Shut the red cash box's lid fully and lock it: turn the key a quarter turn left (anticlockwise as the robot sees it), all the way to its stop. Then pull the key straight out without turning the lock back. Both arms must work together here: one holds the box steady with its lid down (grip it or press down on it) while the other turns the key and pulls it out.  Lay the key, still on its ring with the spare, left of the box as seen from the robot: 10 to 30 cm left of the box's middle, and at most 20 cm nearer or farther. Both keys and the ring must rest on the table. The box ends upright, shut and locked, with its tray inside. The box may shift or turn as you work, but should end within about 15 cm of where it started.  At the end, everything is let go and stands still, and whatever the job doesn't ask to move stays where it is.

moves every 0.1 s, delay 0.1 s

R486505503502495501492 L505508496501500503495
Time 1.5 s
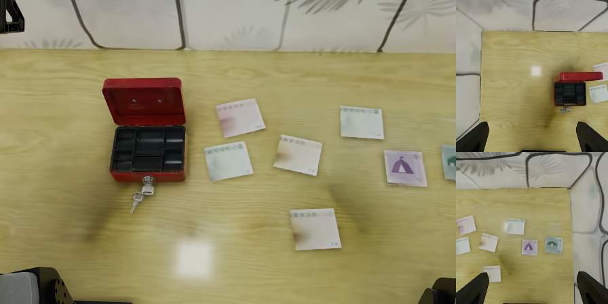C561 R578574330501587549600501497092 L431577337501589545600499500092

R472511507504490503492 L511516492502501506495
R469510506505488503500 L511515490503501506500
R465508505505488505492 L510512487505499508494
R461508506507486505492 L509513488506499509494
R465507506506488505500 L508513488505498508500
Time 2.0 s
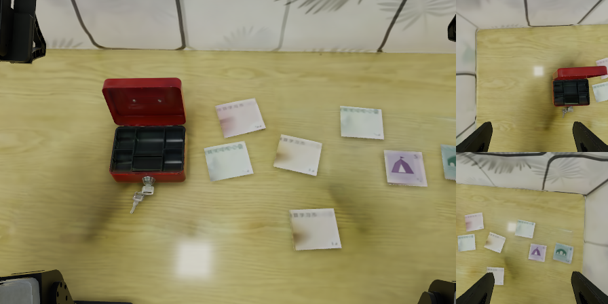C561 R569579333493585552599502511079 L436585334499589546600504496083

R464509505505488506491 L506514489505497509494
R461509506506487506491 L507516489505497509494
R464508504505488506500 L506514490505497508500
R464509503504487506492 L505513490505497509493
R461509505505486507492 L506514490506497510493
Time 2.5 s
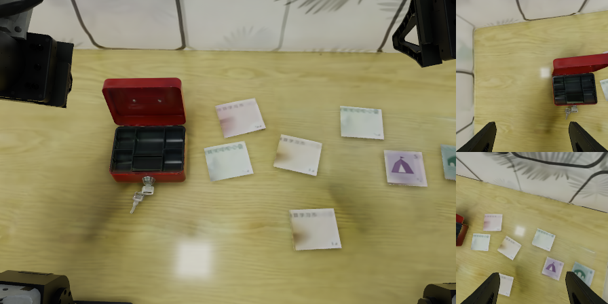C561 R554585337478580555595506530065 L442593329491586550599514493073

R465508504505488506500 L504513491506497509500
R463508503505487506492 L503513491506496509494
R461509504506486506492 L505514491507496509494
R465507502504487506500 L504512493507496508500
R464509502503486506491 L503512493508495508494
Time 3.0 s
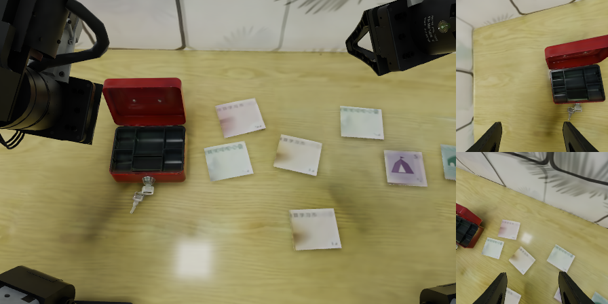C561 R541590341465575556589508545054 L448601324484584553597524491064

R460510505505485506491 L505513493509495509494
R463513504503486505500 L504511493508496508500
R463516502502485504492 L503511494509495508494
R461514505504484504492 L505512495510495508494
R465513503504485504500 L504510496509495507500
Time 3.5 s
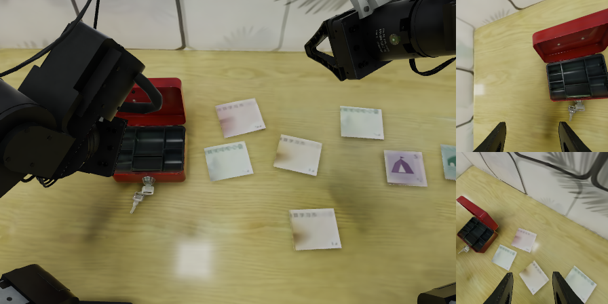C561 R527594344451569554580510560040 L453609320477579556593535490055

R464515502503484504492 L505511496509495507494
R461515503504483504492 L507514495509496507494
R464513502504484503500 L506513495508496507500
R463515501503484503491 L506513495509496507494
R460514502504483504491 L507514495510496507494
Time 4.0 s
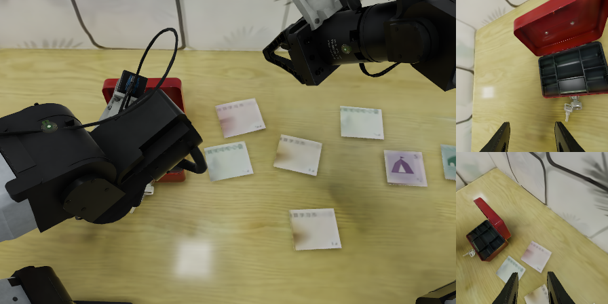C561 R513600347439563548567509574029 L458617316470574560589544491046

R464513501504484504500 L505512495509497506500
R464516500503484504492 L506512495510496506494
R461515501505483504492 L509513495510497507494
R464514500504484503500 L507513495509498506500
R464513500504484503493 L507513495509498505494
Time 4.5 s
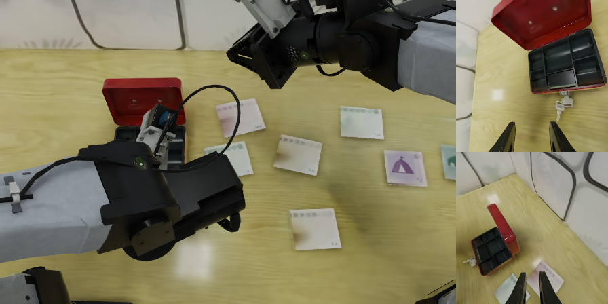C561 R499606351428557540553507585016 L463625312463567564584554493037

R464507503506484505493 L508511495510498505494
R463503504506484505500 L508512495509499506500
R473496503505488504500 L504506498508499503500
R475490504506489505492 L504503500508499501494
R476488505507490505492 L504503500507500502494
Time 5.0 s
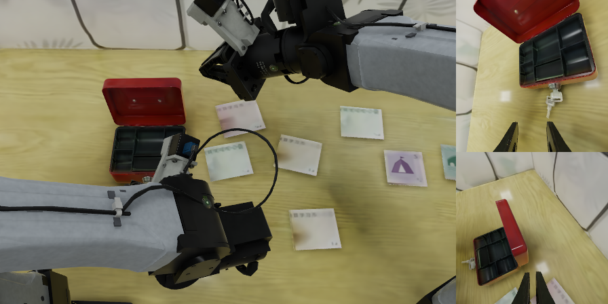C561 R489614351422555529539506592004 L466631309457561567580560496029

R476491505507490505500 L505504499506500503500
R478494503505491504500 L505503500506501503500
R481493503505492504500 L506501501506501502500
R482491504505493504500 L506500501506501501500
R482490503505493504500 L507499501505501501500
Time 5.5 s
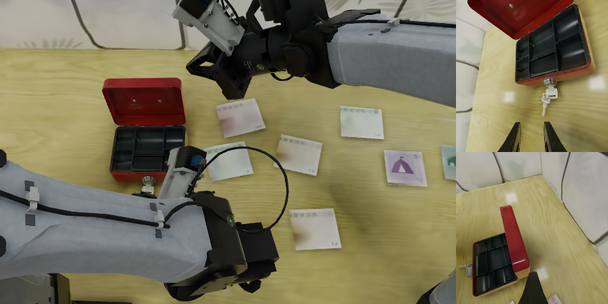C561 R484615352419552525532504595000 L467635307454558568577563498025

R482490504505493504500 L507499502505501501500
R482491503505493504500 L508498502505502500500
R485490503504494504500 L508497503505502499500
R488490502504496503500 L508495504505502499500
R490488502504496503500 L507495504504502499500
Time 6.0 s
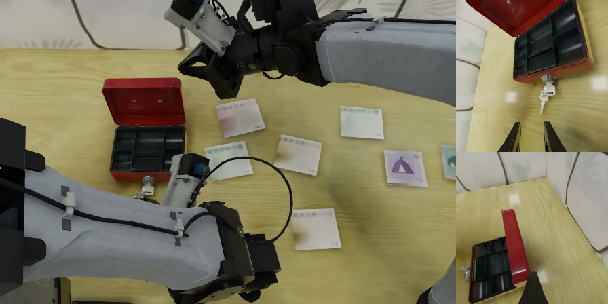C561 R481616353417551522528503596000 L467637306453556569576565499025

R491488502504497503500 L508495504504502499500
R491488502504497503500 L508495504504502499500
R491489502503497503500 L506495504503502499500
R493491502503497502500 L503496503
R496495501 L502498502
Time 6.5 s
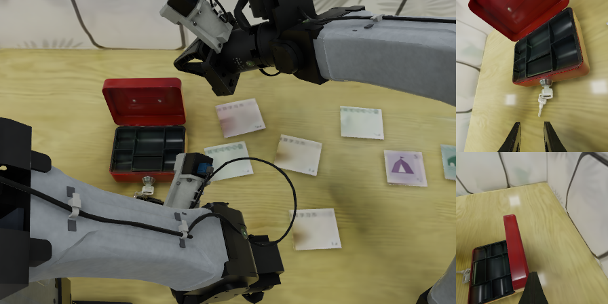C561 R479613354415548522526501597000 L469636307454554571576565500025

R498499500 L502499501
hold
hold
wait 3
R495513506 L500501501
R490526511500499500500 L500502502
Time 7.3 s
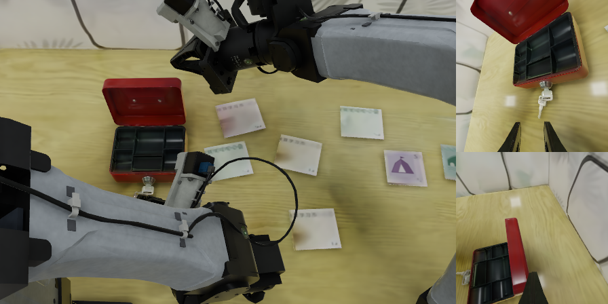C561 R477613354414547522524499597000 L469635307455553571576565500025

R492526508 L500501502
R496526501497499499500 L500502503
R497518499 L500502504
R498513491 L499503505
R500514483497500498500 L498503506
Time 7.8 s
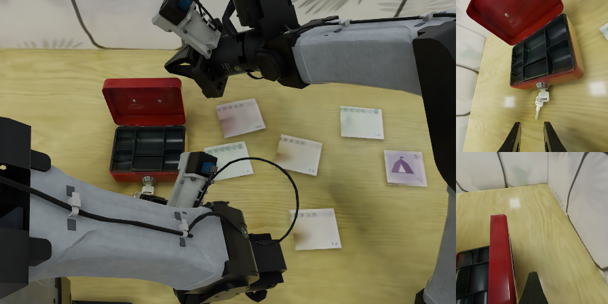C561 R474620358414545522523498597000 L470636308456554572577564499025

R503514477496501498500 L498503505
R505510476497501498500 L497504505
R506504476497502498500 L497504505
R506496478498503499500 L496505505
R506494480499503500500 L496505505
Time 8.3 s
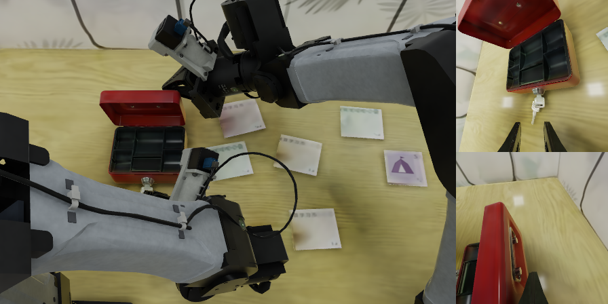C561 R473625350414548518520500598000 L471637309457555572578562499025

R507496480499504500500 L495505505500499503500
R508500481498499499500 L495505505500499503500
R508503482498495498500 L495506505500499503500
R508508484498490499500 L495506505500499503500
R507511484499486500500 L495506505500499503500
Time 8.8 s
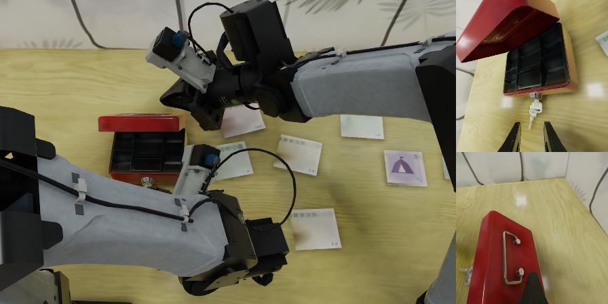C561 R473625344413548515517500599000 L471638311457555572578562500025

R506517488499484500500 L494505505500499503500
R506523494499484500500 L494505505499500503500
R506521498501488500500 L494505504499500503500
R505516498501492501500 L493505503499500504500
R505512497501495501500 L493505502499499504500
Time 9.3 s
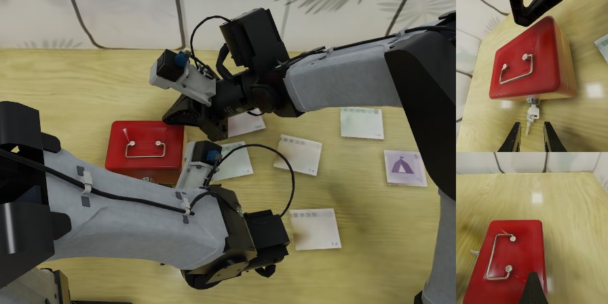C561 R473632340412548498498501600000 L472638313457555572578562499025

R505509499 L492505502500499504500
R505508501 L493505501500499503500
R506510501 L494504501
R507512501 L493504500
R507514500 L493504500
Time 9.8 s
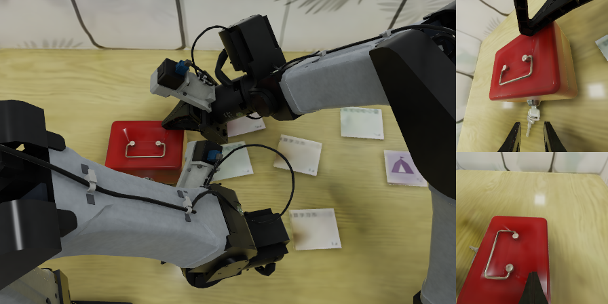C561 R472635339412547495494499600000 L472639313457554572577563499025

R508515500497501499500 L494504500
R509515499497501498500 L494503500
R510515499496502497500 L496502499
R510515499496503496500 L498501499
R510515499496503496500
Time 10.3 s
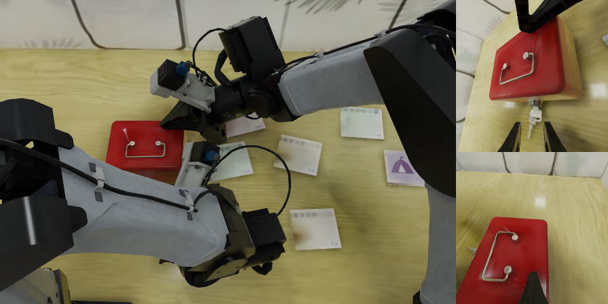C561 R471635340411545495493497600000 L470640314455553572576565500025

R510515499496503497500
R510515500496503496500
R510515499496503496500
R509514499497503496500
R508514499497502496500
R507514499497502496500
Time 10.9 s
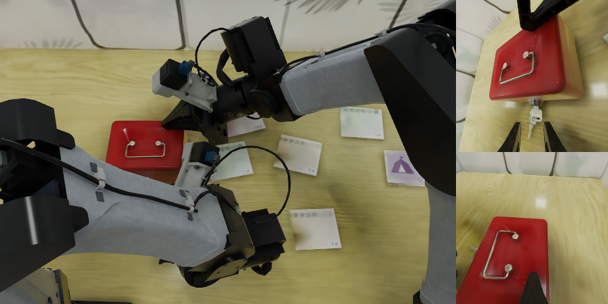C561 R472635340410544494492498600000 L470640313455553572576565500025

R506513499498502496500
R506512499498502496500
R505512499498502496500
R505512499498502497500
R505512500498502497500
R505512499498502496500
R505512500498502496500
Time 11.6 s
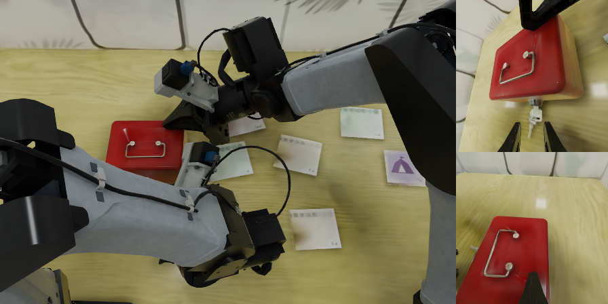C561 R472635340410544494492498600000 L470640313455553572576565500025

R504512500498502496500
R505512500498502496500
R504512500498502496500
R504512500498502496500
R505512500498502496500 L498504505
R504512500498502496500 L496508508
R505512500498502496500 L494507508
R504512500498502496500 L493506506498501504500
R504512500498502496500 L495505506499502503500
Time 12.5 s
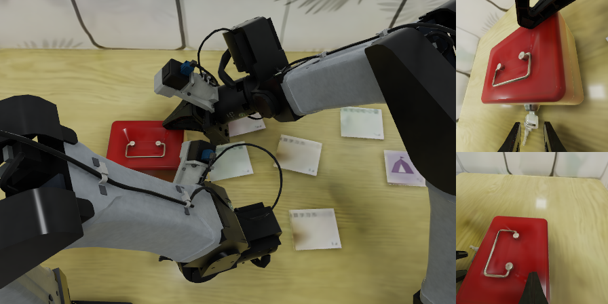C561 R472635340410544494492498600000 L470643316456554571578563501025

R505512500498502496500 L494505505499502503500
R505512500498502496500 L494503504499502504500
R504512500498502496500 L494503503499501504500
R504512500498502496500 L494504503499501503500
R505512500498502496500 L493504503
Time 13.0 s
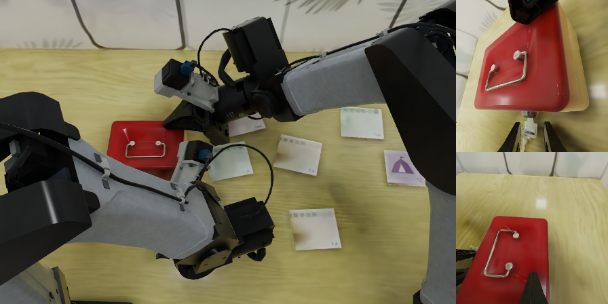C561 R472635340410544494492498600000 L468645317456554572578563500025

R504512500498502496500 L495502502
R504512500498502496500 L497499501
R505512500498502496500 L499498502
R504512500498502496500 L499499502
R504512500498502496500 L499498501
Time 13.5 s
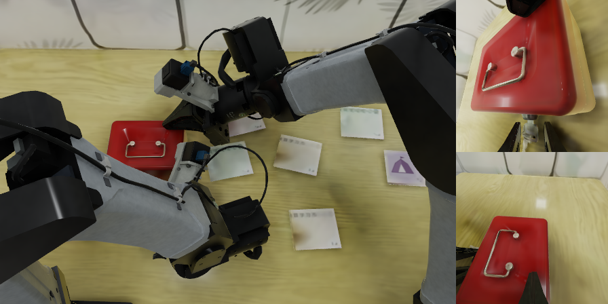C561 R472635340410544494492498600000 L467646317456554571577564499025

R504512500498502496500 L499498501
R505512500498502496500
R505512500498502496500
R504512500498502496500
R504512500498502496500
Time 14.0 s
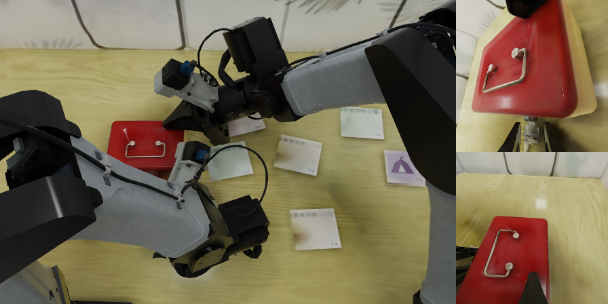C561 R472635340410544494492498600000 L467646317455554572576565499025

R504512500498502496500
R504512500498502496500
R505512500498503496500
R504512500498502496500 L501500500500500499495
R505512500498502496500 L500500500500500499495
R505512500499502496500 L500500500500500499490
R504512500498502496500 L500500500500500500490
R504512500498502496500 L500499500500500500492
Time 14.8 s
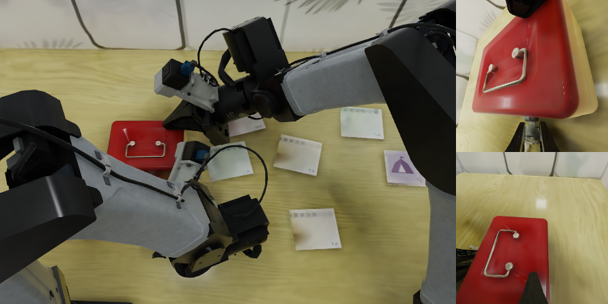C561 R472635340410544494492498600000 L467646317455553572576565499013

R504512500498502496500 L500500500500500499494
R504512499498502496500 L501500500500500499494
R504512499499502496500 L500500499500500500495
R504512499499502496500 L500501499499500500496
R503512499498502496500
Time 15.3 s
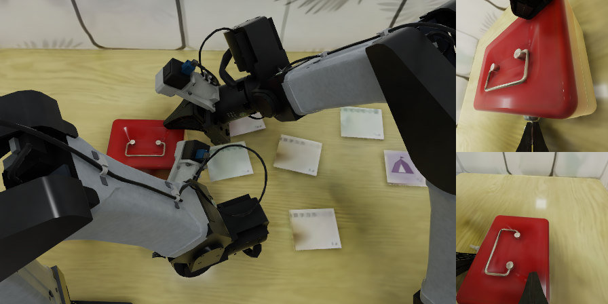C561 R473635340410543494493499600000 L467646318456553572576565499003

R503512499499502496500
R503512499499502496500
R503512499499502496500
R503512499499502496500 L500501500500499492505
R503512499498502496500 L500500500500499485500
R503512499499502496500 L499500500499499480500
R503512499499502496500 L499500500498500479500
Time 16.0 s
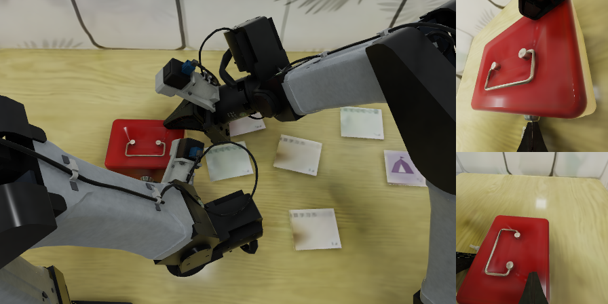C561 R473635340410543494493499600000 L467645318463558572585553501002

R503512499499502496500 L499501499498501480500
R503512499499502496500 L499501499498502481500
R503512499499502496500 L499501499498502481500
R503512499498502496500 L499501499498502481500
R503512499499502496500 L500501499498502481500
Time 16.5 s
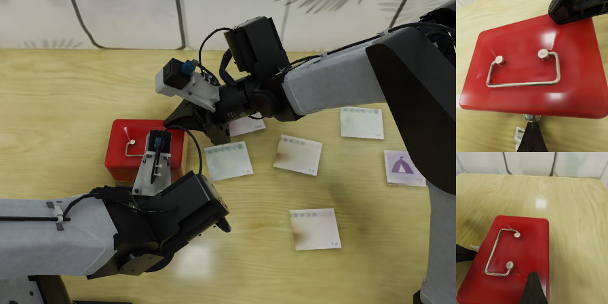C561 R473635340410543494493499600000 L466645318484568572597522501002

R503512499499502496500 L500501499499502481500
R503512499499502496500 L500502499499502480500
R503512499499502496500 L500502499499502480500
R503512499499502496500 L501502499498502487500
R503512499499502496500 L501502498498502495500
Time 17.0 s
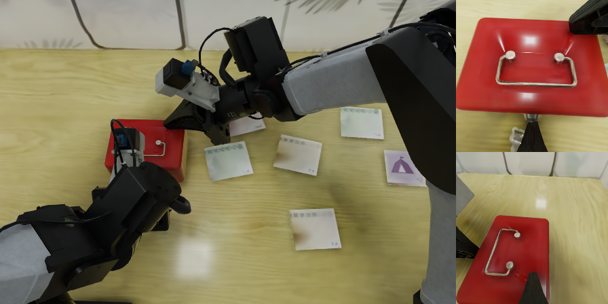C561 R473635340410543494493499600000 L465645318504570571600493501002

R503512499498502496500 L501502499
R503512499499502496500 L501502499
R503512499499502496500 L501502499
R503512499499502496500 L501502499
R503512499499502496500 L501502499
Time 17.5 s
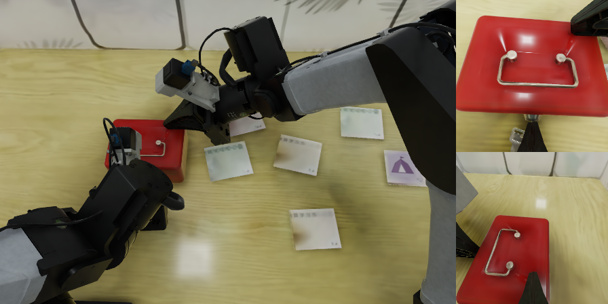C561 R473635340410543494493499600000 L465645318505570571600493501002

R503512499498502496500 L501502499
R503512499498502496500 L501502499
R503512499499502496500 L501502499
R503512499499502496500 L500502499
R503512499499502496500 L500502499
R503512499499502496500 L500502499
R503512499499502496500 L501501499499502504500
R503512499498502496500 L501501500498504508500
R503512499499502496500 L501499498498503508500
R503512499499502496500 L501498495499502506500
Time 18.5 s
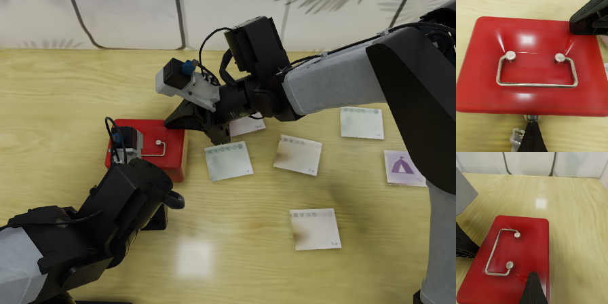C561 R473635340410543494493499600000 L465645318504571571600495499001

R503512498499502496500 L501497490500501503500
R503512498499502496500 L500499486
R503512499499502496500 L500499486
R503512499499502496500 L500498491
R502512499499502496500 L499497493
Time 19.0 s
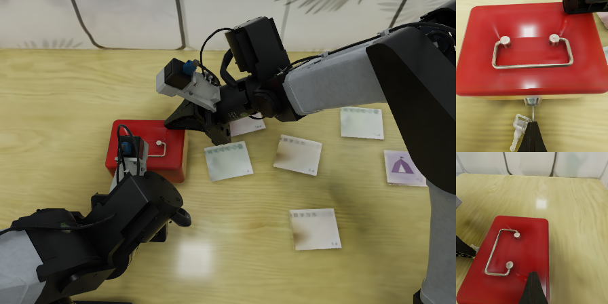C561 R473635340410543494492499600000 L465645313502573568600501496001

R502512499499502496500 L499497493
R502512499499502496500 L498496493502498499500
R502512499499502496500 L497496493503497500500
R502512499499502496500 L496496495503497500500
R502512499499502496500 L496496498503496500500
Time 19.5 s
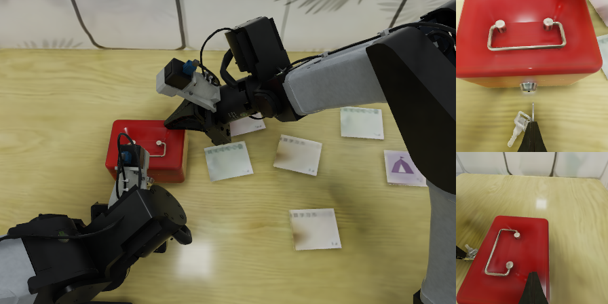C561 R473635340410543494492499600000 L466646310504574567600499494001

R502512499499502496500 L495496500503497500500
R502512499499502496500 L495496501503497501500
R502512499499502496500 L496496502503498501500
R503512499499502496500 L496496502503498501500
R502512499499502496500 L496496502503498502500
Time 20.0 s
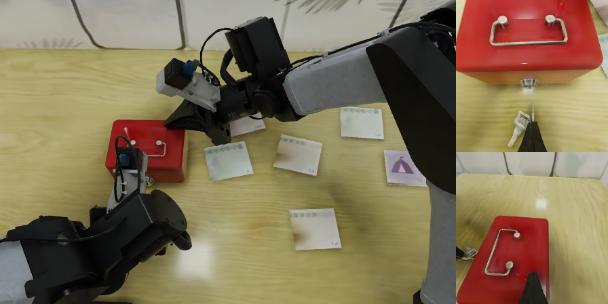C561 R473635340410543494492499600000 L466646309504574567600499496001

R502512499499502496500 L496496502503498502500
R502512499499502496500 L497496503503498501500
R502512499499502496500 L499496503503498500500
R502512499499502496500 L500497502
R503512499499502496500 L500498501
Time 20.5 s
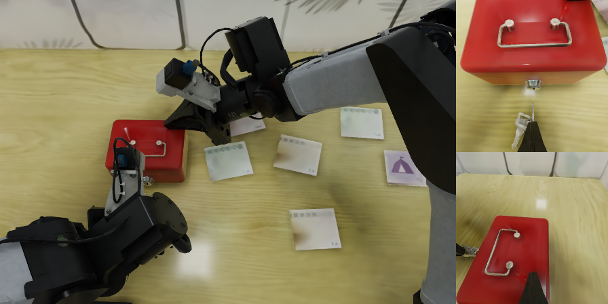C561 R473635340410543494492499600000 L465645309502572569600500497001

R502512499499502496500
R502512499499502496500
R502512499499502496500
R502512499499502496500
R501499500499502496500 L492488501494500498500
R500485501499502496500 L482475502488499495500
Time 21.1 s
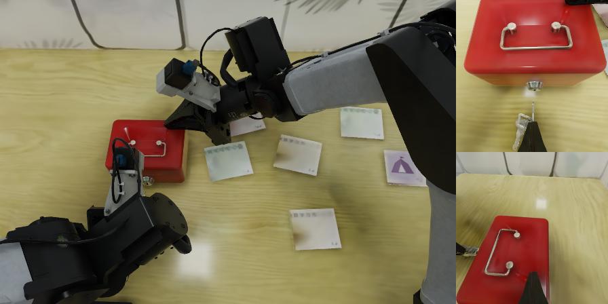C561 R473635340410543493492499600000 L463645309499573568600502499001

R500467501499502496500 L481464507485500490500
R498448503502502498500 L487460509484504487500
R499444505506501502518 L485473509489508486500
R498441507510500506518 L485483511495510483500
R496440508512498509511 L489491509499512484500
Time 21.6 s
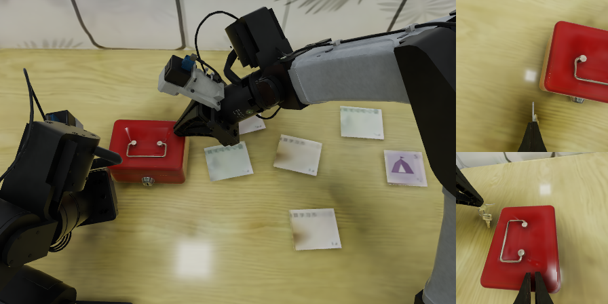C561 R478634337416554492498511599011 L447635312497584555598492518001

R499441504511497510522 L490493512504513484500
R501444501511496510522 L488494517509513484500
R501447500511496510510 L491495517510512487500
R503450496510495510521 L492505514512513488500
R506453492508494510521 L489512514515511488500
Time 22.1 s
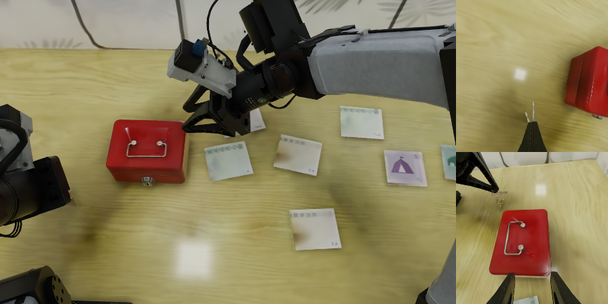C561 R483627338416555496500508600050 L433636317509581558594475521001

R503455492508494510510 L495512509512510490500
R496456494509494511500 L499511508512511490500
R491459495508494510500 L496508510514509491500
R490461495507494510500 L494510509513507491500
R490461496507494510500 L500507506512507492500
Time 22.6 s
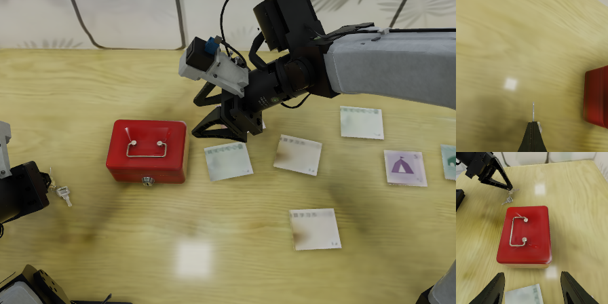C561 R486625337416555496501508600059 L425643320516573567592464517001

R490461496507494510500 L501502507510507494500
R491465497507494509500 L500499507509506496500
R492474498505496507500 L498497507508505497500
R493483501504497504500 L497496507507505498500
R496490502502499502500 L496495507507505498500
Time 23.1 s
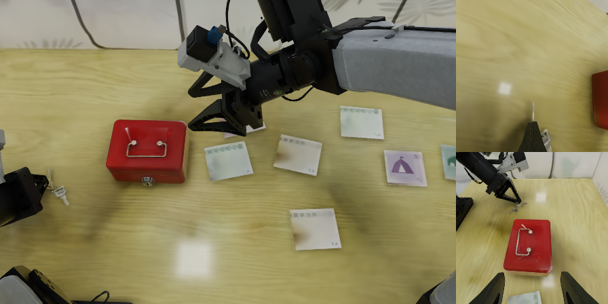C561 R484618336413549495496503600059 L423646321521569570590459513001

R497494503 L494494508506504499500
R499499501 L491495508505503500500
L490495507505502501500
L492495506504502502500
L494495505504502502500
